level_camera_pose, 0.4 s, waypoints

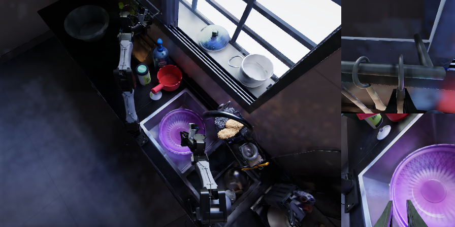R 77 1012 229, -43 55 71, 86 49 14, 21. L -126 774 879, 70 22 68, 70 -1 -71, 9. Camera 1101, 0 94 34, 100 0 0
R519753307457555571586549514021 L468693470570522568570499429009

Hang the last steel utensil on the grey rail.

R519753307457555572586548514022 L468695470570522568570497429004
